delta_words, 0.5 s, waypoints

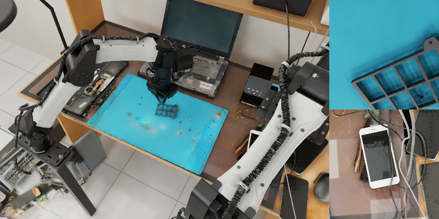R 291 504 357, 23 89 40, 85 1 -52, 94. L -8 755 628, -2 100 -1, 79 1 -62, 7. Camera 809, 0 79 61, 100 0 0

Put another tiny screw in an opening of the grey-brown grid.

R right 0 L left 21 up 4 away 67 tipaway 1 ccw 11 tipright 2 open 15
